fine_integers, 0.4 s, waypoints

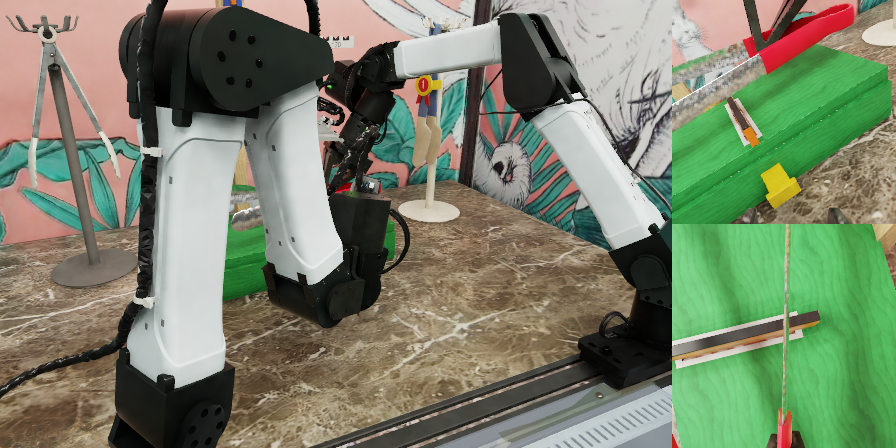R 452 -32 131, 12 50 -86, 98 -20 2, 3. L 274 22 102, 92 -32 -21, -37 -88 -29, 34. Camera -320 291 410, 84 -37 -38, -40 -91 0
45235,-3214,13082,-21247,-17519,-6020,323,27396,2244,10181,23102,-7582,19631,3403

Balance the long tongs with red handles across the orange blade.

44924,-2938,11945,-21238,-17545,-5640,0,27396,2244,10181,23102,-7582,19631,3434
